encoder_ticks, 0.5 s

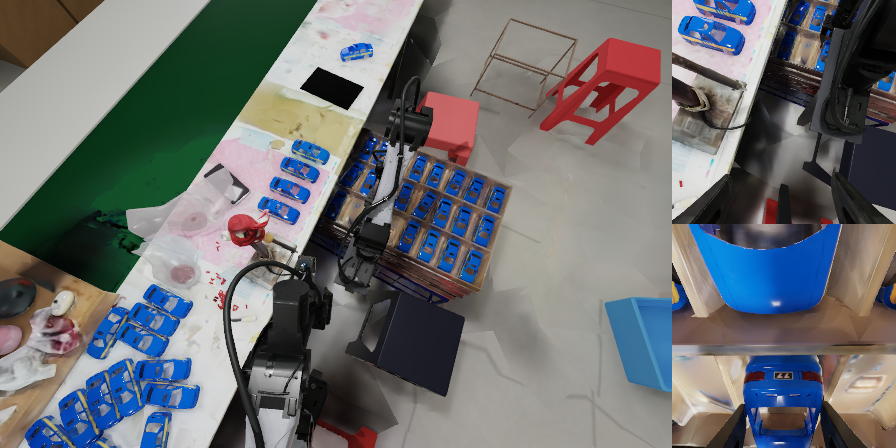R joints -85 139 46 -9 -1 9, 24 -448 45, 1 20 -98, -100 7 0, 50. L joints -71 63 49 -40 3 2, 88 -51 397, 15 -58 -80, -96 -27 1, 69. Camera 0 0 1026, 14 -33 -93, -92 -39 0
1076,3635,2577,1943,2035,2145,50,1236,2763,2605,1590,2079,2075,69

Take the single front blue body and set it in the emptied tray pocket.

1077,3671,2603,1966,2035,2145,40,1236,2763,2605,1590,2079,2075,70
